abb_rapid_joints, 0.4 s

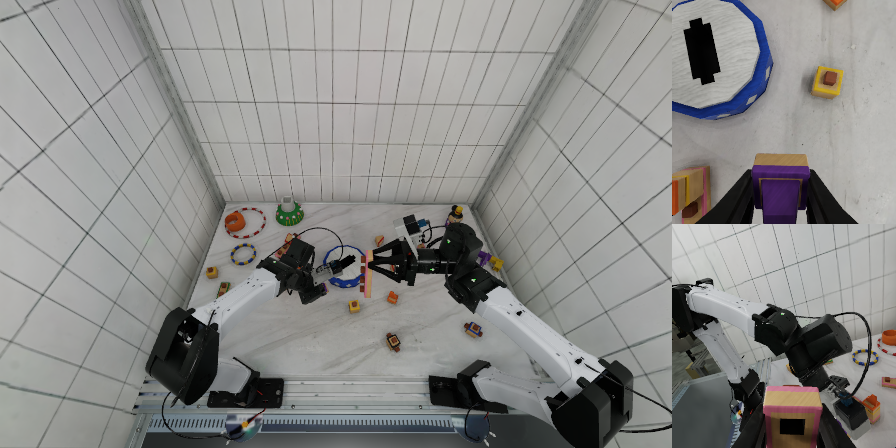R joints 35 65 54 6 -59 13, 213 -25 366, 5 100 -3, 96 -5 -29, 31. L joints -29 80 53 -36 17 36, 263 104 123, 24 -47 -85, -93 -37 -6, 30. Camera -129 61 893, 65 0 -76, 0 -100 0
T_ROB_R: MoveAbsJ [34.6,64.6,54.1,6.4,-58.5,13.1], vmax, fine, tool0;
T_ROB_R: g_MoveTo 30.8;
T_ROB_L: MoveAbsJ [-28.6,80.1,53.3,-36.3,17.2,36.4], vmax, fine, tool0;
T_ROB_L: g_MoveTo 30.2;

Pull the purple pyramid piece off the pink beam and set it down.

T_ROB_R: MoveAbsJ [34.5,65.0,53.5,6.8,-58.4,13.3], vmax, fine, tool0;
T_ROB_R: g_MoveTo 0.0;
T_ROB_L: MoveAbsJ [-31.2,91.8,60.7,-48.2,6.8,50.0], vmax, fine, tool0;
T_ROB_L: g_MoveTo 0.0;
